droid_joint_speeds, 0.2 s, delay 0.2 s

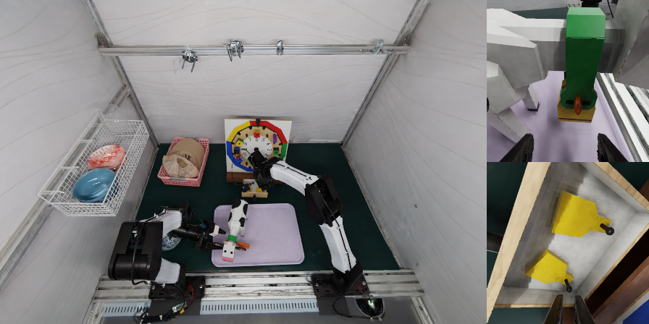R joints 39 131 108 -50 12 -84, 435 -40 46, 32 1 -95, 86 42 30, 13. L joints 0 85 30 -49 68 109, 145 146 84, -13 -92 -37, -99 14 -2, 53. Camera -121 64 881, 64 -1 -77, -2 -100 0

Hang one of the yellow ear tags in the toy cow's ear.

[-0.01, 0.04, -0.02, 0.06, 0.00, -0.01, 0.86, 0.00, 0.00, 0.00, 0.00, 0.00, 0.00, 0.40]
